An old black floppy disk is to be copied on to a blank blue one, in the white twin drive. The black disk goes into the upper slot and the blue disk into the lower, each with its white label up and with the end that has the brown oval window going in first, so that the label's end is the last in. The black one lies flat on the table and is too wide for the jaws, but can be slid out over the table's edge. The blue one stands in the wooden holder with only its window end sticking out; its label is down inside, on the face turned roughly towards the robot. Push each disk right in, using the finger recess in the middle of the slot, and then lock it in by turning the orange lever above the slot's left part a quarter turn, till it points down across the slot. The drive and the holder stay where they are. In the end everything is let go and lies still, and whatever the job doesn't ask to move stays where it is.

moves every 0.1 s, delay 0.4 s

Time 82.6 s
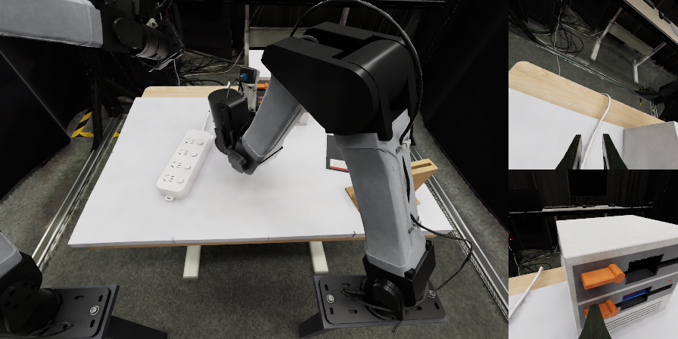C551 R505589382531509595595501468000 L452567400504550586587455522021

R497499501
R496499501
R496499501
R496499501
R497499501
R497499501
R497499501
R497499501
R497499501
R497499501
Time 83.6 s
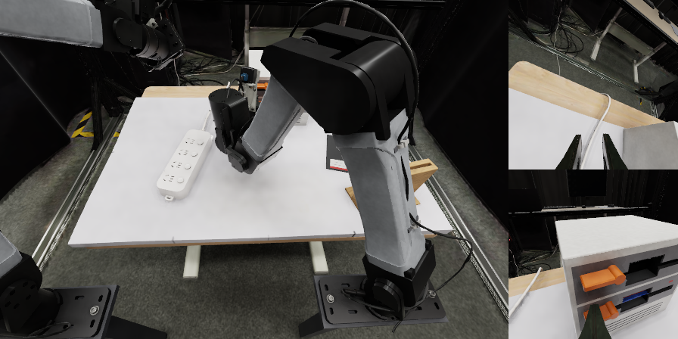C551 R505589382532508595595501468000 L452567400504550586587455522021

R497499501
R497499501
R497500501
hold
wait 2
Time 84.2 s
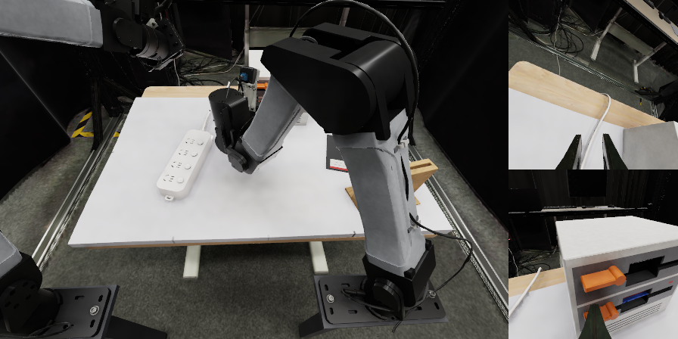C551 R505589382532508595595500468000 L452567400504550586587455522021

hold
R500502501
R501505503500501501500
R501510504
R502513503
R503516501
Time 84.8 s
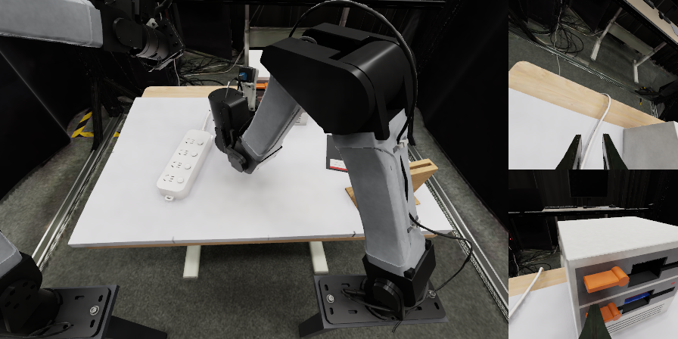C551 R504589383531508595595500469000 L452567400504550586587455522021

R503516500
R506516500
R508516500
R508512500
